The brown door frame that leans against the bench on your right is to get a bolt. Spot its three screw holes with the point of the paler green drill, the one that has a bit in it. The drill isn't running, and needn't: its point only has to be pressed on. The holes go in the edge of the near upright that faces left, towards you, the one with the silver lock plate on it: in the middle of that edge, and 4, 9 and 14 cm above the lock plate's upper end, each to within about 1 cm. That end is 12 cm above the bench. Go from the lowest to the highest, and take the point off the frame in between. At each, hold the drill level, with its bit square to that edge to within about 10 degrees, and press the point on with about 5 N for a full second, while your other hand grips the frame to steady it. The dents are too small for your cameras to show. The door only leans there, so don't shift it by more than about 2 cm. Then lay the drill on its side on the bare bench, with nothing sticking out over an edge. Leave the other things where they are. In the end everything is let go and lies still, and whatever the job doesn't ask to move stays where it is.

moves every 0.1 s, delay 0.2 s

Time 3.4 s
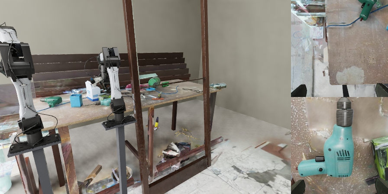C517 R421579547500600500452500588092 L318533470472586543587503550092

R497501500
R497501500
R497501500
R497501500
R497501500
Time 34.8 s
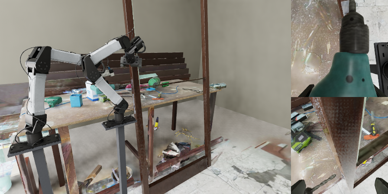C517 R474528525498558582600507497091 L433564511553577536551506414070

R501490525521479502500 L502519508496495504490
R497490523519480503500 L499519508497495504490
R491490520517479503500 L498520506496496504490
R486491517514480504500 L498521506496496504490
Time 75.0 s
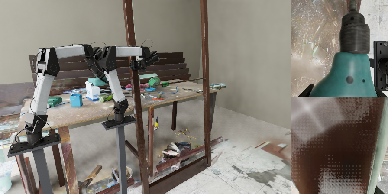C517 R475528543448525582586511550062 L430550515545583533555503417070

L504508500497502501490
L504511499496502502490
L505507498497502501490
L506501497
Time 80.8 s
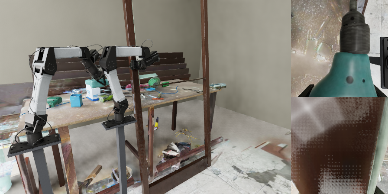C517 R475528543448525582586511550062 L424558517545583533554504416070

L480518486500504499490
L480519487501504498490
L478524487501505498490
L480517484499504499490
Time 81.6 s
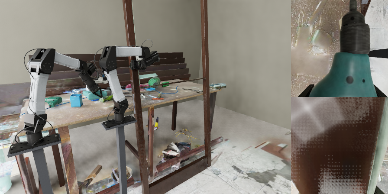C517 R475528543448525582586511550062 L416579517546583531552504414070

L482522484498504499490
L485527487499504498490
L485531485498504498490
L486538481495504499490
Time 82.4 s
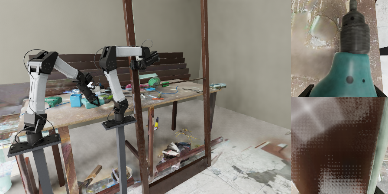C517 R475528543448525582586511550062 L411594518547582534550507414070

L492528482494503499490
L492525482494503499490
L492523482494502499490
L491521481494502499490
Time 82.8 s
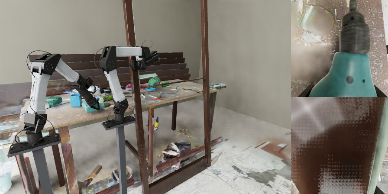C517 R475528543448525582586511550062 L411600517547582532549506413070

L491522481494502499490
L491522481494502499490
L491523481493502499490
L491521480493502499490
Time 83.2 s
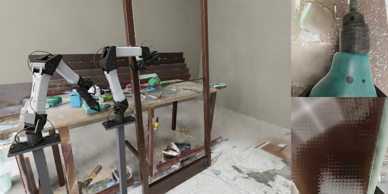C517 R475528543448525582586511550062 L411603517547582533549507413070

L491521479492502500490
L490521478492502500490
L490521478492502500490
L490521478492502500490
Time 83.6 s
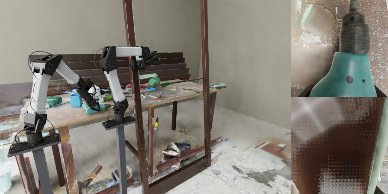C517 R475528543448525582586511550062 L411603518547581534549507413070

L490522478492502500490
L490521478492502500490
L491522479492502501490
L491522479492502501490
L491522479492501502490
L491522479492501502490
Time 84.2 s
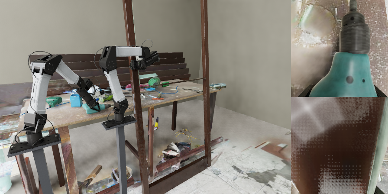C517 R475528543448525582586511550062 L411603518549581533549507413070

R500500499500500500531 L491521479492501502523
R500500498500500500531 L491521479492501502523
R500500498500500500524 L490521478492501502517
R500497497 L488521478492500503500
R501495495500503499500 L488516478491500503500
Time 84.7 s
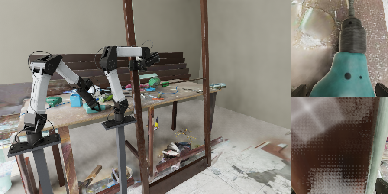C517 R475529543448525582585513551091 L412602518550580534548507413092

R502494493500505498500 L488510478491500503500
R503491487499510496500 L490496479491500503500
R504489482498514495500 L491481484493499503500
R501491484497512497500 L492485487495499503500
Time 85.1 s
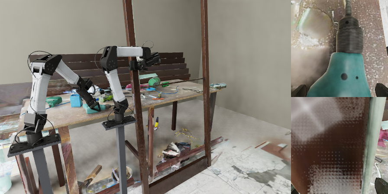C517 R477530543450526583587512548091 L412601517550580532547505412092

R502494484496513498500 L493483488495499503500
R505497484495514499500 L493488484492499504500
R505497483495514498500 L493490484492499504500
R503497483495512499500 L494490487493499503500
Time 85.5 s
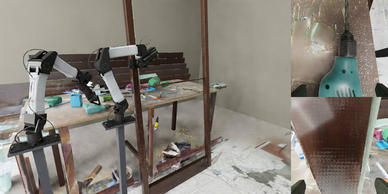C517 R478526538463530588593507537091 L412589518551580533547506412092

R501499483495511500500 L493494486493499504500
R501499485496509499500 L493499486492499504500
R499496486497508498500 L492503485492499504500
R498495488498506497500 L493506486492499504500
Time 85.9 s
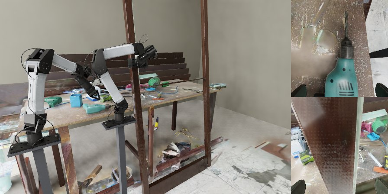C517 R480527533475535590597507524091 L412579518551579533547506412092

R498494491499505496500 L493509485492499504500
R498492492499504495500 L493510485492499504500
R498492491499504496500 L493511484492499504500
R498492490499504496500 L493510485492499504500
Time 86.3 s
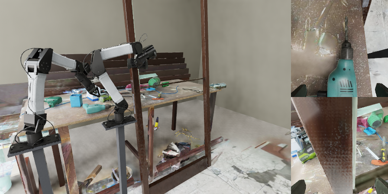C517 R480527531479538590598509519091 L412575519551579533547506412092

R498492490500504495500 L493510485492499504500
R497492493501502495500 L493513485492499504500
R496492496501501495500 L493516484492499504500
R496492497501501496500 L493518484492499504500
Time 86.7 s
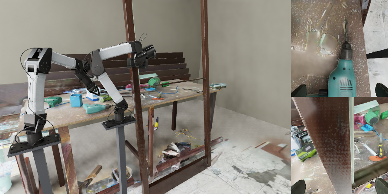C517 R481527529483540590598509515091 L412573519551579533547506412092

R496492497501501497500 L493519484491499504500
R495492497501501497500 L493519484491499504500
R496491498501501497500 L493519484491499504500
R496491498501501497500 L493520484491499504500
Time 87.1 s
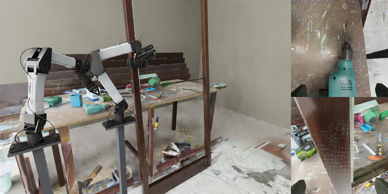C517 R481527528483541590599508515091 L412572519551579533547507412092

R495492498 L493520484491499504500
R495492498 L493520484491499504500
R495492497 L493520484491499504500
R495492497 L494518488493499503500
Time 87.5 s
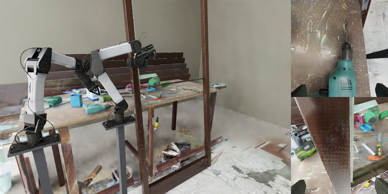C517 R481527528484541590599507515091 L412572518551580532547505412092

R495492498 L495517490495499503500
R496492498502501498500 L495515491495499503500
R495492498 L496513492496499503500
R495492498 L496512493496499502500
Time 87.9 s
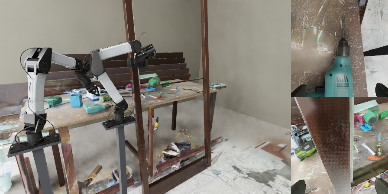C517 R481527528484541590599507515091 L412574517550581530547504412092

R495492498 L496512493496499502500
R495492498 L496512493496499502500
R495493498 L496512493496499502500
R495492498 L496512493496499502500
R496493498 L497510495497499502500
R497494499 L498506497
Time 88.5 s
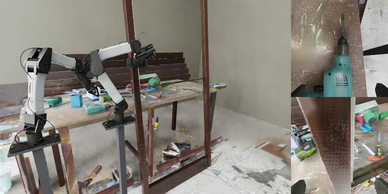C517 R480527528484541590599506515091 L411575516549582529547502412092

R497494499 L498504498
R497494499 L499503498
R497494499 L499503499
R497494499 L499502499
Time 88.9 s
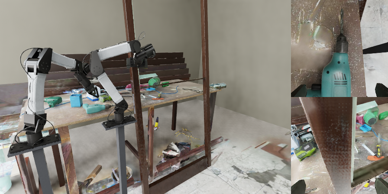C517 R480527528484541590599506515091 L411576515549583528548502412092

R498495499 L499502499
R499497499 L499502499
L499502499
L499502499
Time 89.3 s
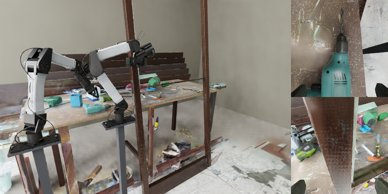C517 R479526528485540590599505514091 L411576515549583528548502412092

L499502499
hold
hold
hold
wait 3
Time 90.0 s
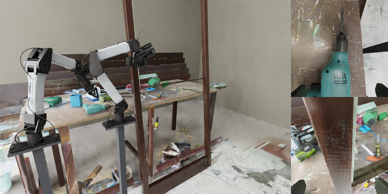C517 R479526528485540590599506514091 L411577515548583528548502412092

hold
hold
hold
hold
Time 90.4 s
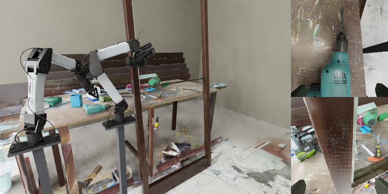C517 R479525528485540590599506514091 L411577515548583528548502412092

hold
hold
hold
hold
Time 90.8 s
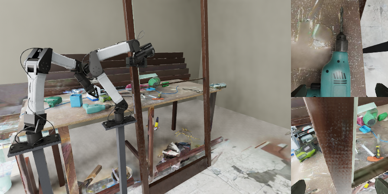C517 R479525528485540590599506514091 L411577515548583528548502412092

done
